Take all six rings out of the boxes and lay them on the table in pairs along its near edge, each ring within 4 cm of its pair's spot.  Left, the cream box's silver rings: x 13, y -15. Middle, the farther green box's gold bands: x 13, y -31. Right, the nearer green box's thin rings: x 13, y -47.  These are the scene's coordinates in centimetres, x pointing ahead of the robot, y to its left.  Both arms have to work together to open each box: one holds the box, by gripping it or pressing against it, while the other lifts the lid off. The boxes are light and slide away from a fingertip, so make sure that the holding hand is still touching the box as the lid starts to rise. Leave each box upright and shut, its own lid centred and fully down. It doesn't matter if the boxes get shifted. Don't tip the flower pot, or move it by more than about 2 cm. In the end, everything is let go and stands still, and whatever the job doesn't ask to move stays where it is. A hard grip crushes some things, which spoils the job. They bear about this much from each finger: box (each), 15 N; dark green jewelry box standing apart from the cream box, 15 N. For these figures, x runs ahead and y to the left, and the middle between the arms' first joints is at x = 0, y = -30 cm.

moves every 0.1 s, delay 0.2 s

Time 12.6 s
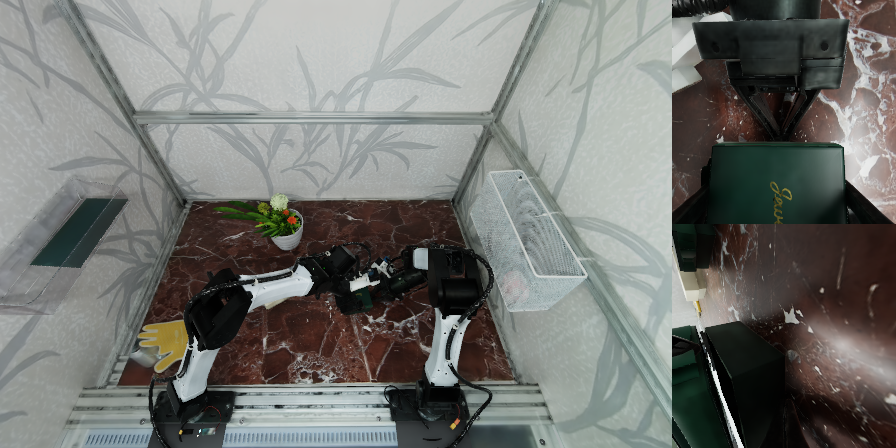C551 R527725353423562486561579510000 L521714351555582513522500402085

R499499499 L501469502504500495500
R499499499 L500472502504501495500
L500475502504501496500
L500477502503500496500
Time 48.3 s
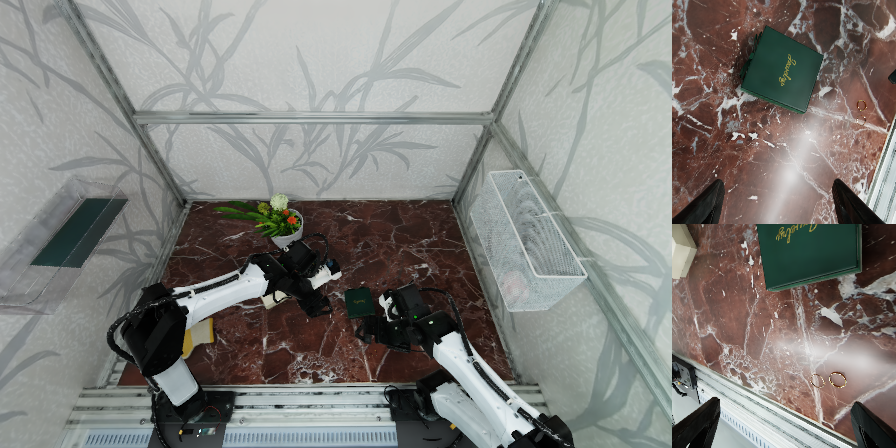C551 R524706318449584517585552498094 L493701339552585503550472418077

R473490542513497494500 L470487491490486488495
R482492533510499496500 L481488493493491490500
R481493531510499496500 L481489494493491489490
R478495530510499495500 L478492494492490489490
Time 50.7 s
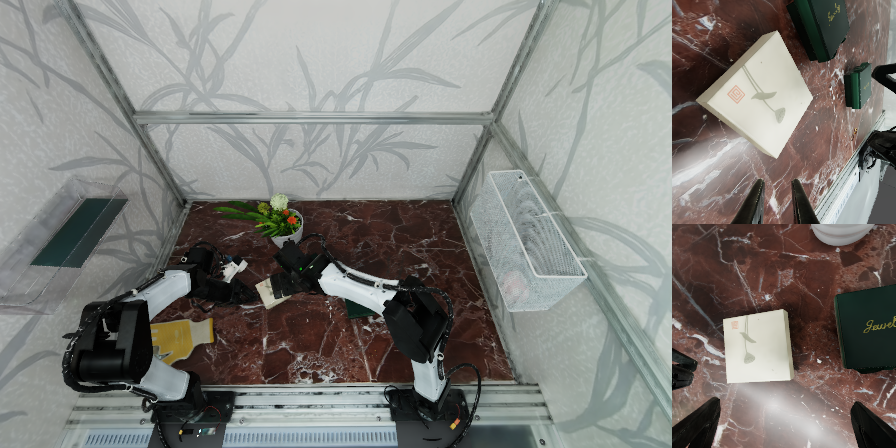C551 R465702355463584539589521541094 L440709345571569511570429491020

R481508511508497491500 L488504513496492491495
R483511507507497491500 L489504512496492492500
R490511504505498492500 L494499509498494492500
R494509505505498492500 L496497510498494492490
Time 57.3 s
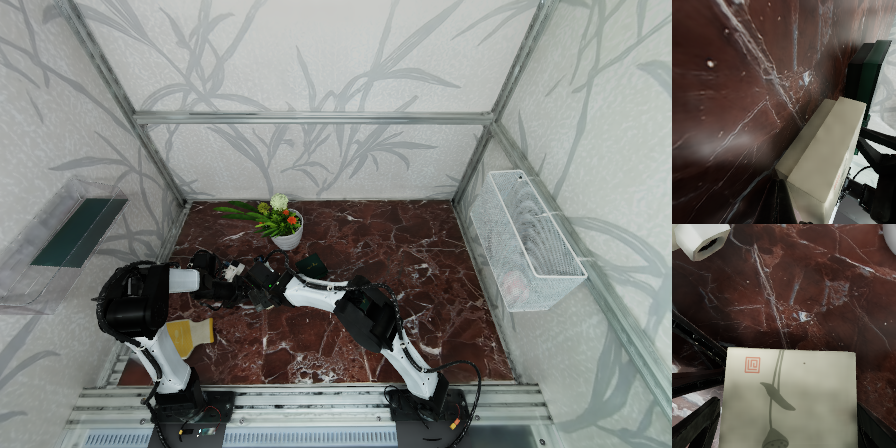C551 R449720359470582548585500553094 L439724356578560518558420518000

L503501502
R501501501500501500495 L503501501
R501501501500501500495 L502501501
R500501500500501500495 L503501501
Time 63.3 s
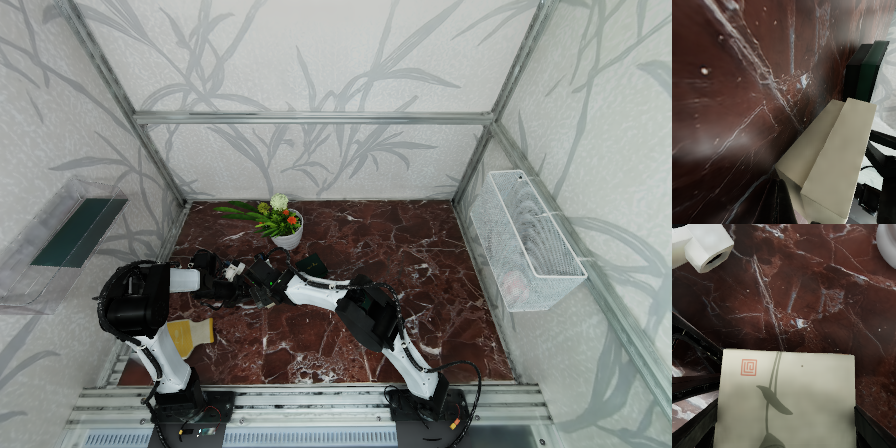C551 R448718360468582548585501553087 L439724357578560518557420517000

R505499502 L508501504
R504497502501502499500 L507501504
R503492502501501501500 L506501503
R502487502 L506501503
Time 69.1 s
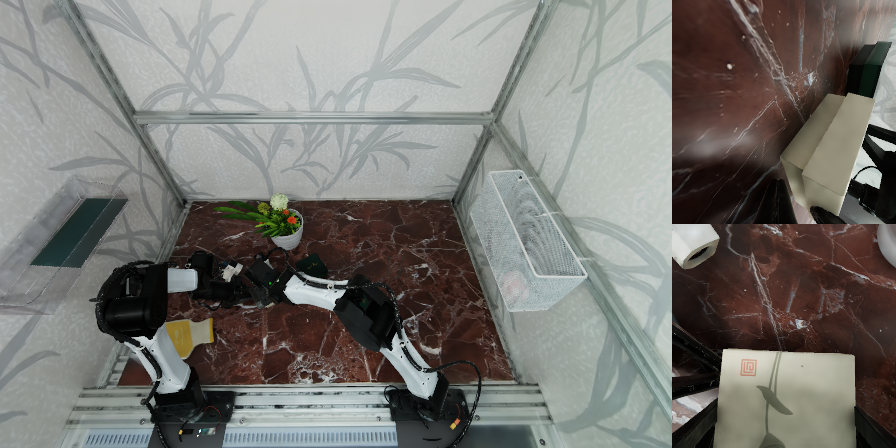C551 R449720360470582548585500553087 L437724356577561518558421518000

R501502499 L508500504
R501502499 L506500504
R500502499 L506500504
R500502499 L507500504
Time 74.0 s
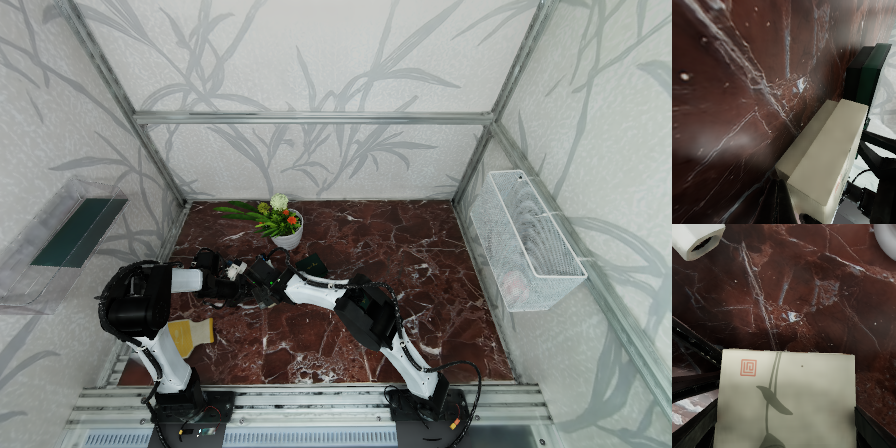C551 R450720360472583548585498553087 L440724357577561518558421519000

R496498502
R496499502
R496499502
R497499502
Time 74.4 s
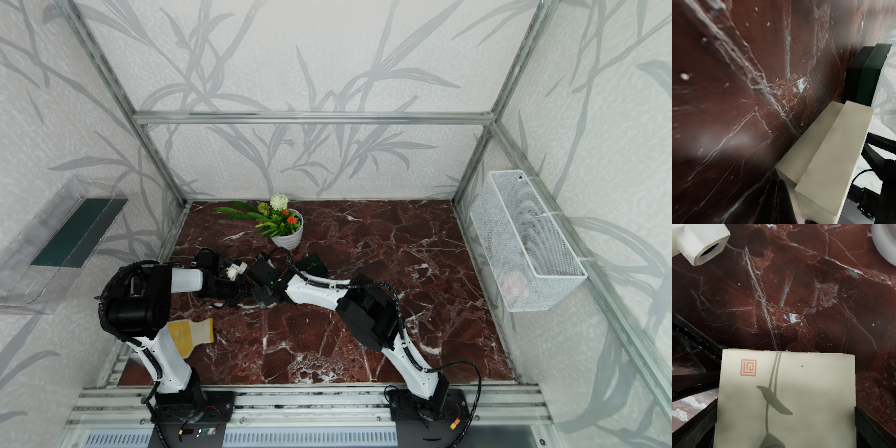C551 R450719360471583548585499553087 L440724357577561518558421519000

R497499502
R497499502
R497499502
R497499502
R497499502
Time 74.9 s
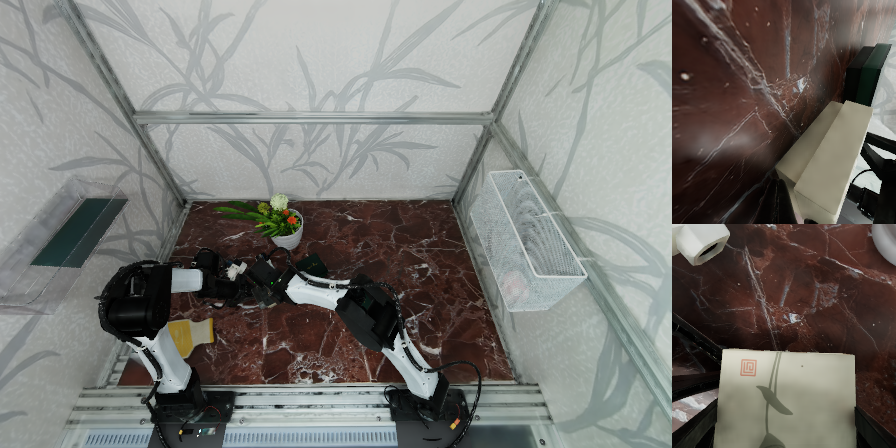C551 R450719360471583548585499553087 L440724357577561518558421519000

R497498502
R497499502
R497499501
R498499501
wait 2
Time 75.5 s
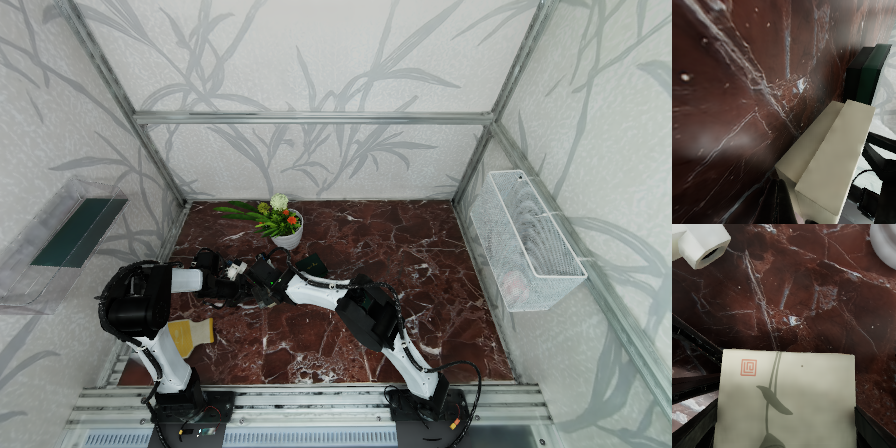C551 R450719361470582549585499553087 L440724357577561519558421519000

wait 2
L498501499
R500500501 L496501498
L493501497
L491501495
R502501501 L490501494
R505503500 L493501494
R506503500498500497500 L495501494
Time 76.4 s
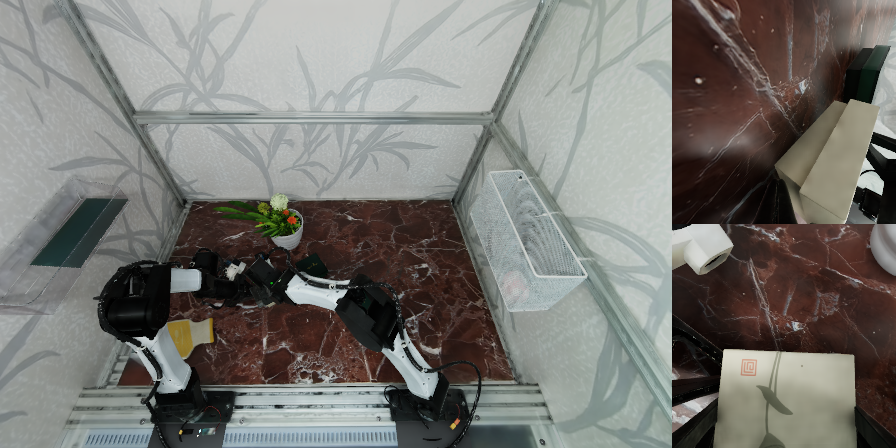C551 R449718361469581550585501553087 L439724358577561519558421518000

R507504500498500497500 L497501494
R507504500498500497500 L497501494
R507503500498500497500 L497501494
R507503500499500497500 L497501495
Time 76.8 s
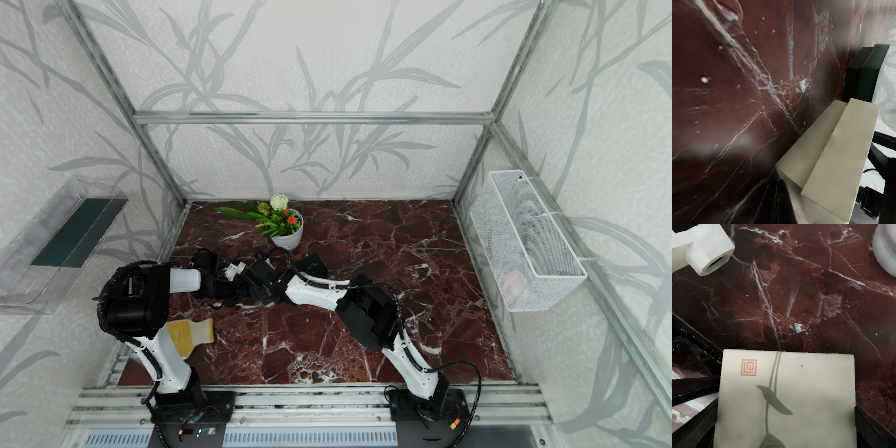C551 R448718361468581550585501553087 L439724357577561519558421517000

R507503501499501497500 L498501496
R508503502500501497500 L499501497
R508502502500502497500 L499501498
R508502503500502497500
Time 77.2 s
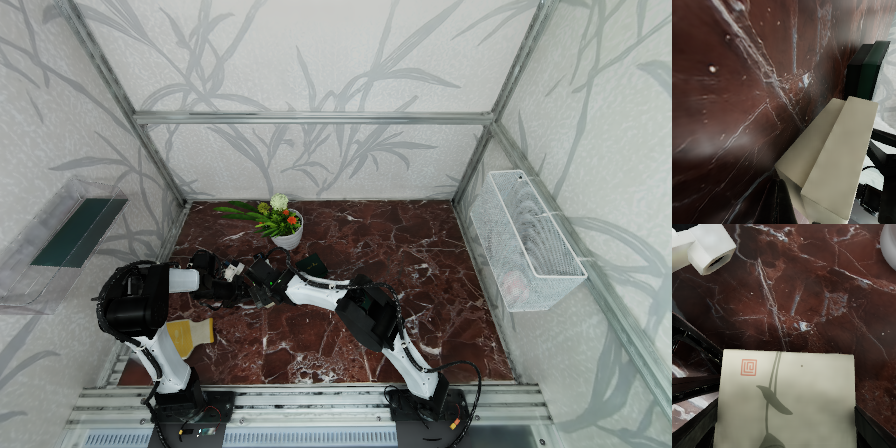C551 R448718360467581548584502554087 L438724356578560518558420517000

R508502503500502497500
R507501503501502498500
R505500505501502498500
R504500505
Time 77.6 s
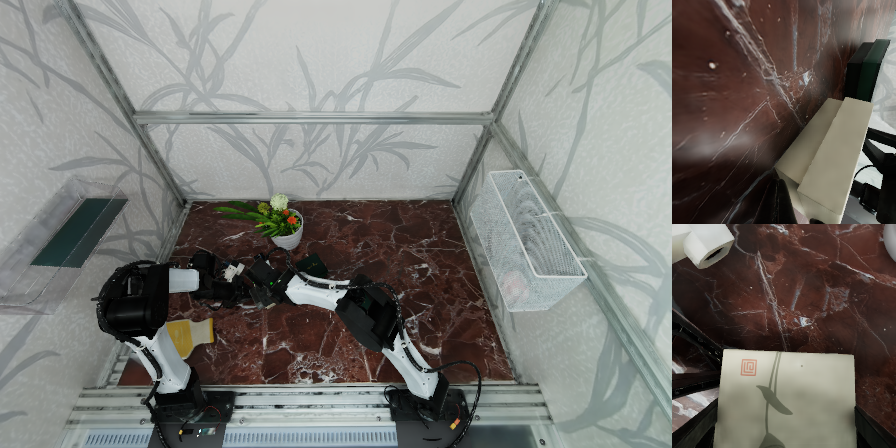C551 R448719359468582547584502555087 L438724356578560518558420517000

R504500505
R503500504
R502500503
R502500503
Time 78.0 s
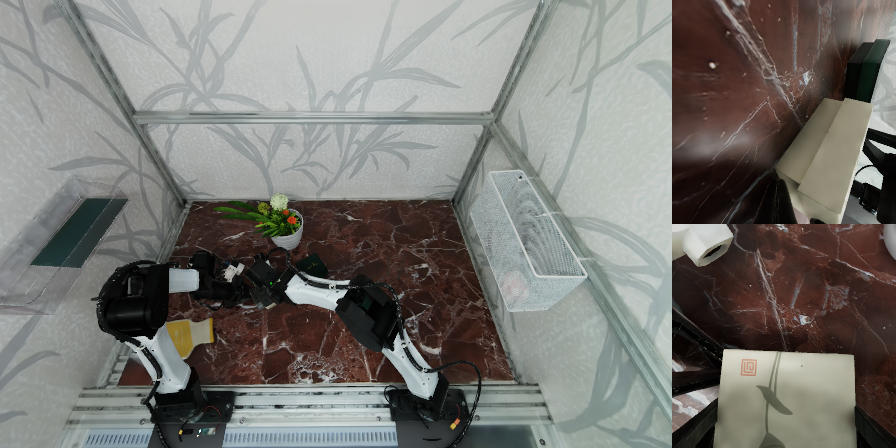C551 R449719359468583547584502555087 L438724356578560518558420517000

R502500503
R501500502
hold
hold
hold
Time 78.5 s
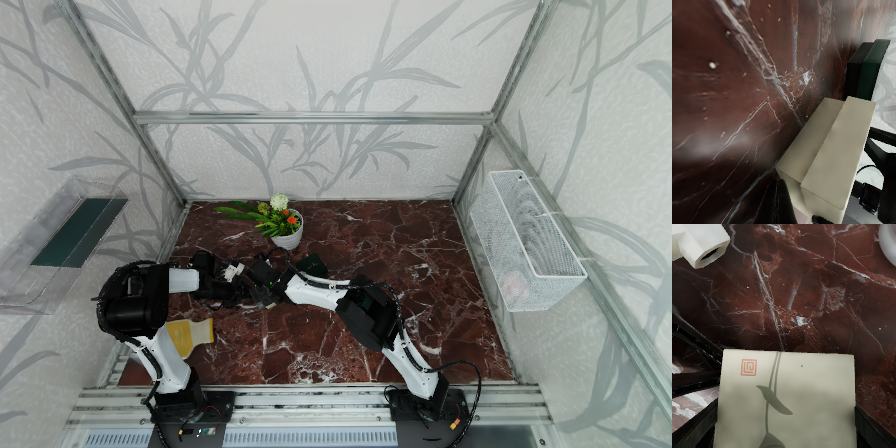C551 R449718360469582548584501554087 L438724356578560518558420517000

hold
L504500502
L508500504
L510500504
L511500506
R500499500 L510500506
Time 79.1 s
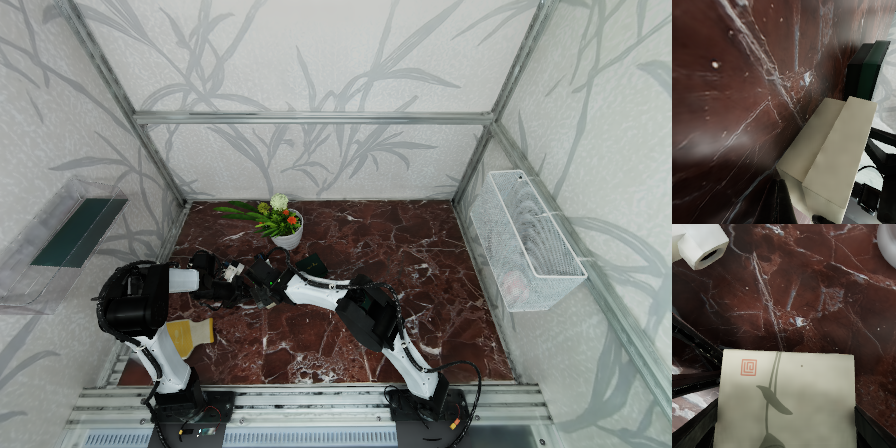C551 R449718360469582548584500554087 L438724356578560518557420518000

R500497500500500501500 L508500505
R498493500501500502500 L507500505
R498488500501500503500 L507500504
R497482501502500505500 L507500505
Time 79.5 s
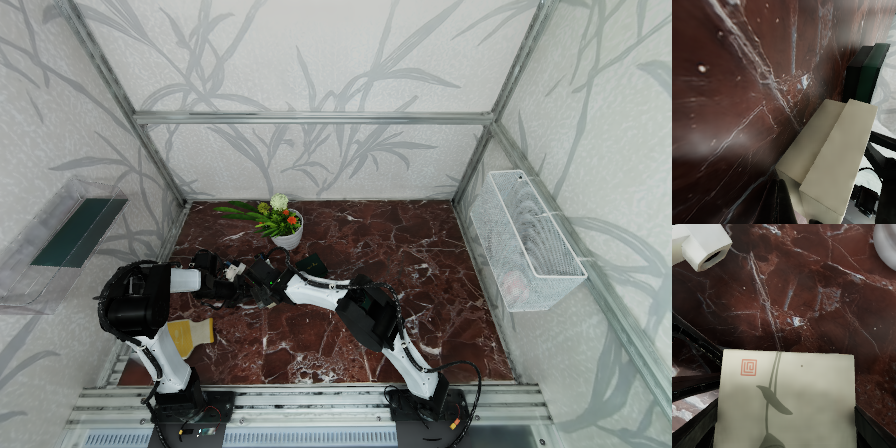C551 R449718360470582548584499554087 L440724357578560518557420520000

R497476501502499506500 L507500504502502500500
R496473500502499507500 L506500504
R495471500502499507500 L505500503
R495472499502499507500 L504500503
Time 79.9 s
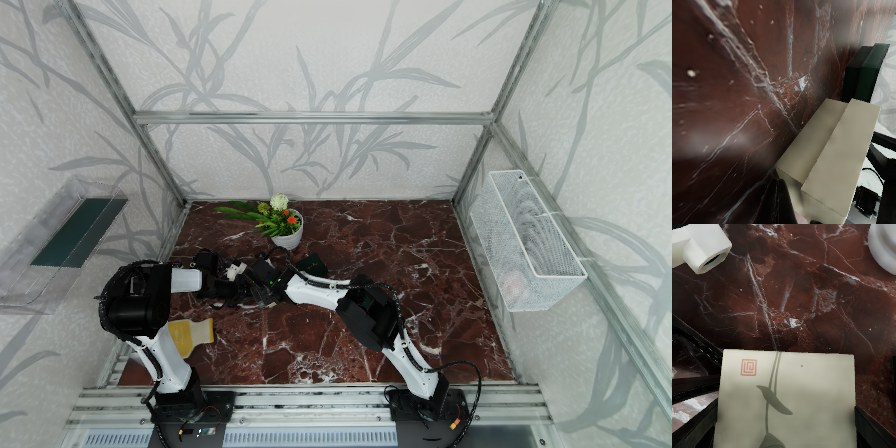C551 R450717361470582549585499553087 L440724357578559518556420519000

R496475499502499506500 L504500503
R496476499502499506500 L503500502
R496476499502499506500 L502500502
R496475499502499506500 L502500502
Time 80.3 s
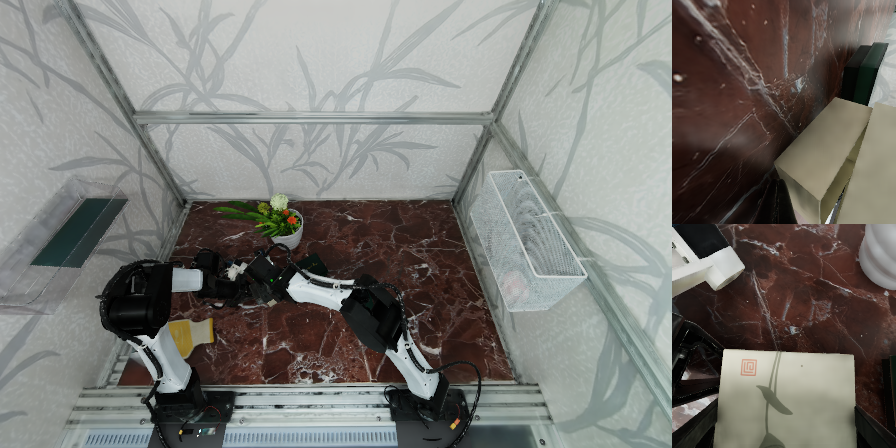C551 R449713361468580551585500553087 L441724357579559518556420518000

R497477499502499506500 L501500502
R497480499501499506500
R497483498501498505500
R497486498501498504500
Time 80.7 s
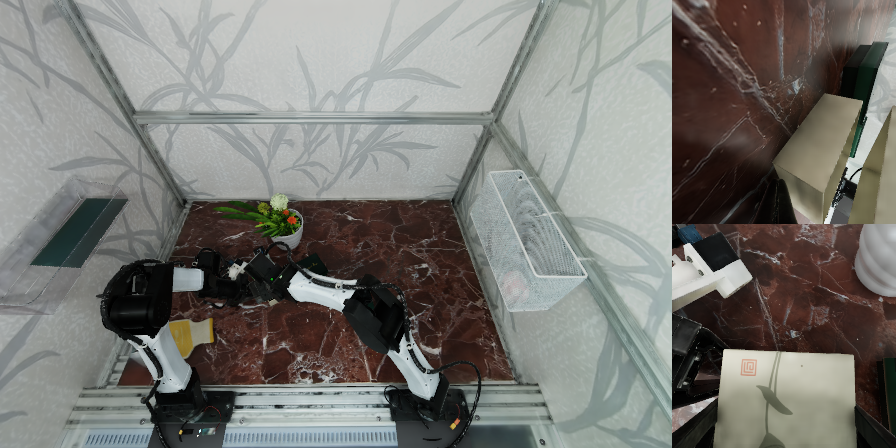C551 R449710361467579552585501553087 L441724358579559518557419518000

R498487498501499504500
R498487498501499504500
R498488499501499504500
R498493499500499503500
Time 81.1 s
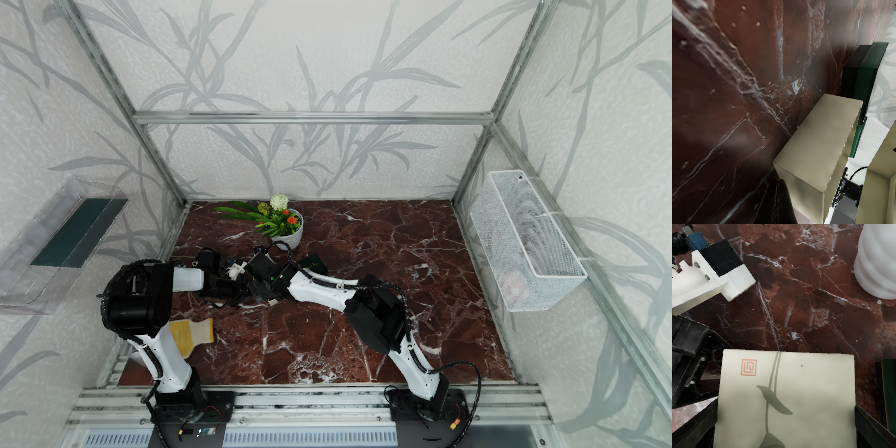C551 R449709361466578552585502553087 L442724358579559518557419518000

hold
R501505499
R502505500
R501503500
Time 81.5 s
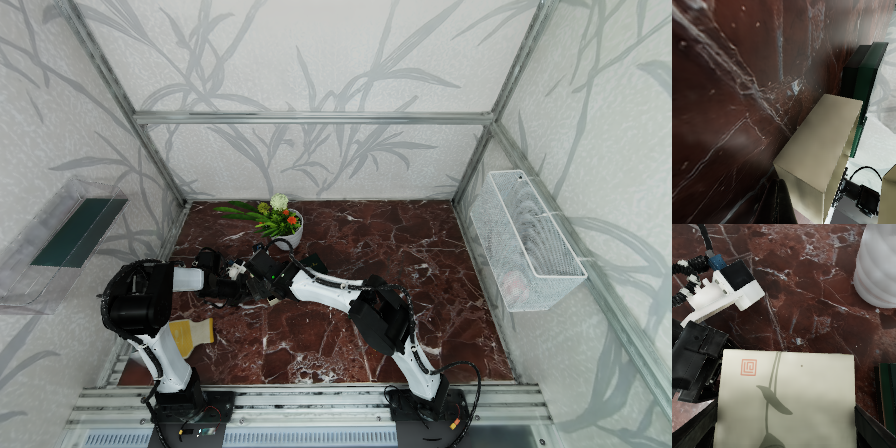C551 R448705361462577552584505554087 L442724358579559518557419518000

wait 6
R510496501500503499500 L496498498
R519491500500506499500 L493496496
R532485499500507499500 L492490495
R542479498500509500500 L491483494
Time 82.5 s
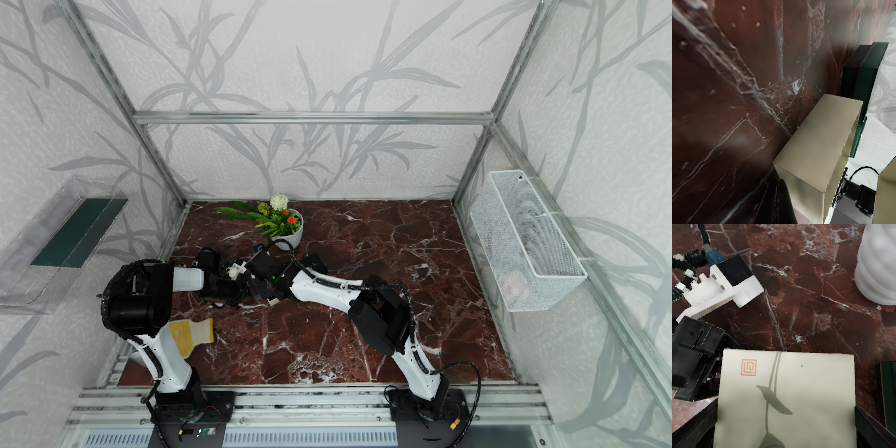C551 R449706361463577551584505554087 L442724358579559518557420518000

R540478499501508500500 L491480494
R542482500501509500500 L494474496
R543488499500508500500 L497468498504501498500
R547494497499508499500 L499462501506502497500
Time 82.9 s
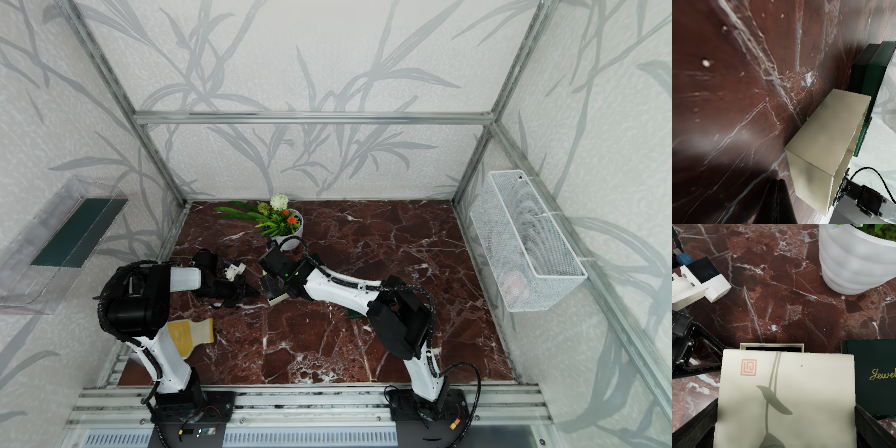C551 R459700361465577554587505549087 L439724356576563516559422522000

R548496498500508499500 L500460504506500500514
R547496498500508500500 L502462505504499505506
R545499497500507500500 L504465504502497508500
R544503499501507501500 L509469504500496510500
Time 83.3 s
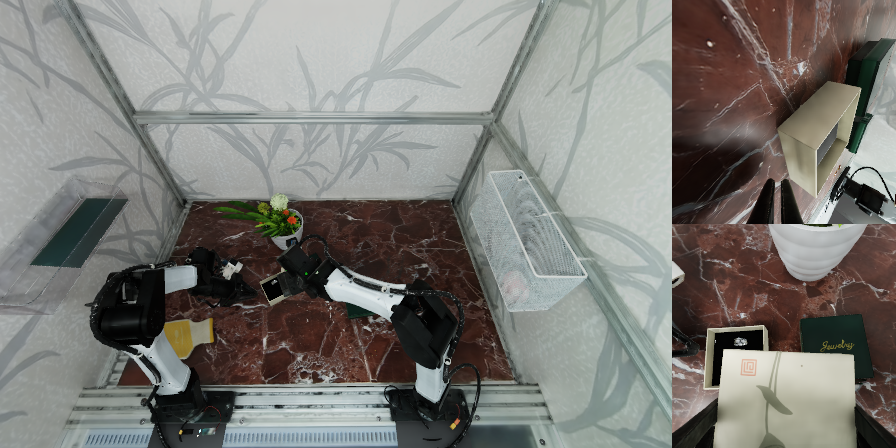C551 R474698361470578556590504543087 L437720355573567515563426523007

R542507499501507501500 L512473503498495512505
R536509499501506501500 L512476503498494511505
R530509499501506502500 L514478504497492513505
R527510500502506502500 L516480505497491515500
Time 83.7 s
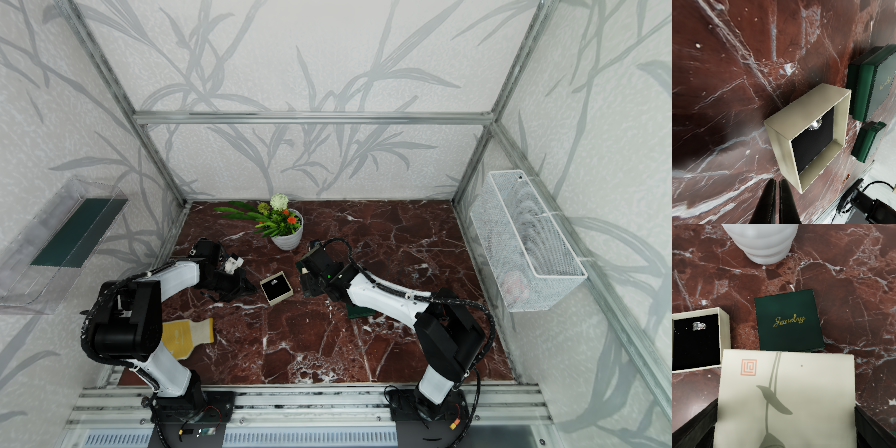C551 R490700360476578557594503535087 L439716355561578515573437527004

R517506500502505502500 L518480507497490517500
R508502501502503502500 L518480507497489519500
R500498502 L516482506496488520505
R499498501 L515486504494488520505
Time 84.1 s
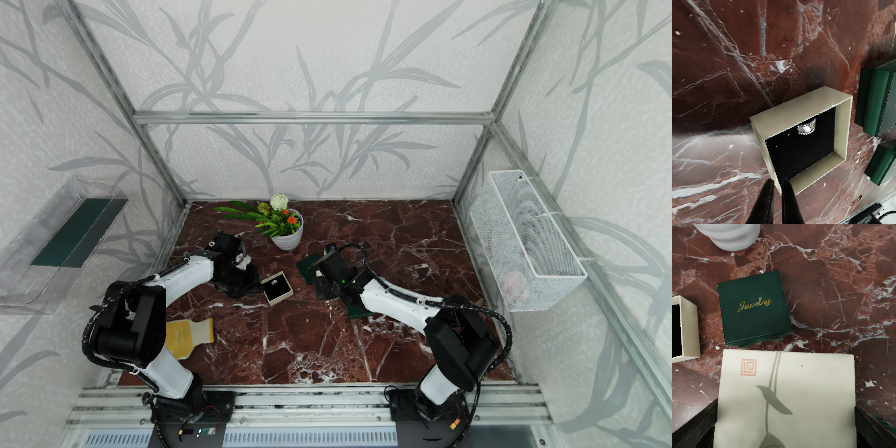C551 R499704360479578559595503530087 L445714356543589513583455534006

L513492501492488519506
L509494498492488517500
L506493497494489514500
L502491496496492509500
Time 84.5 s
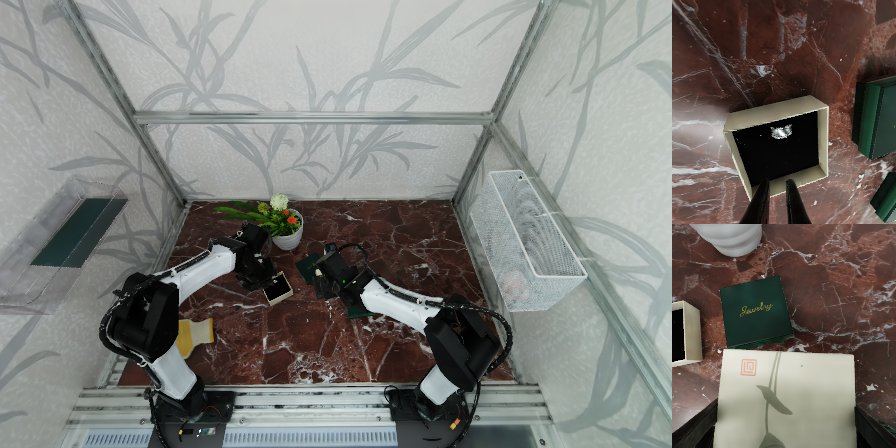C551 R498703360478577560595504530087 L451711359521597511587476542013

L503491496497493507500
L506490497496494506500
L510491498496494507500
L512491497496495507500
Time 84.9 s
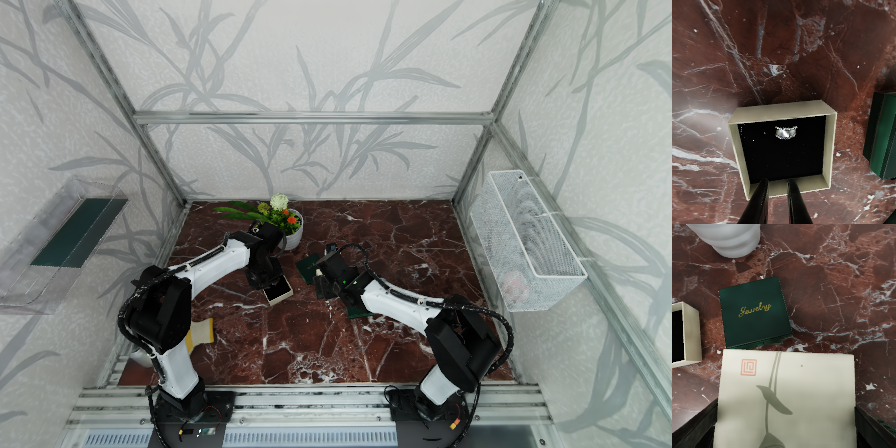C551 R499703360478577560596505529087 L452711359507599508586490549014

L508491495496495505500
L503491494497496502500
L500492494498497500500
L501492495
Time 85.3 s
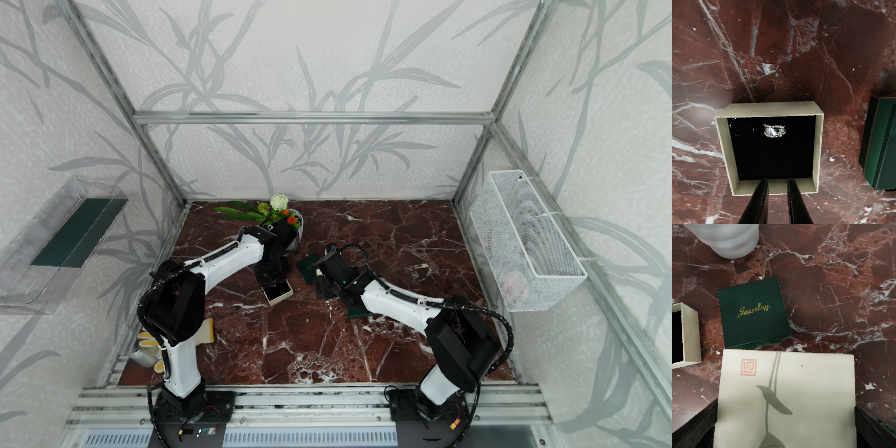C551 R499703360478577560596505528087 L455711360497600506585499552014

L503492496499499497500
L504492497499499497500
L505492498499499496500
L505493499500500496500
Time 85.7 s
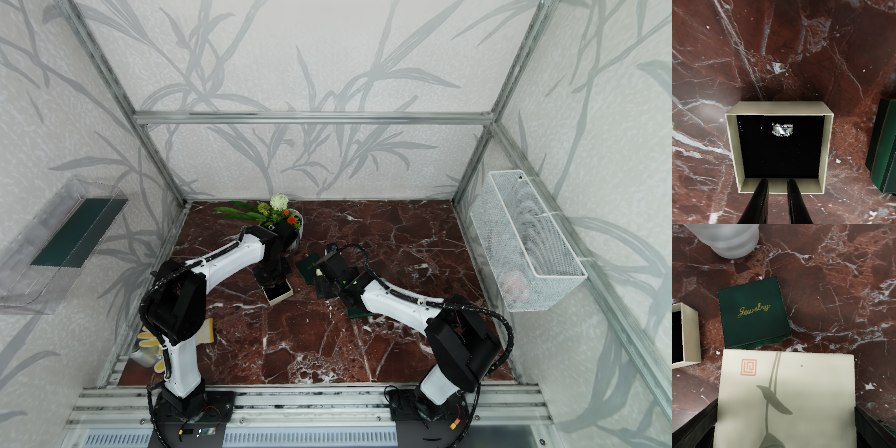C551 R499703360478577560596505528087 L454711359495600505584502554014

L504495499500500497500
L503496498
L502496499
L501496500
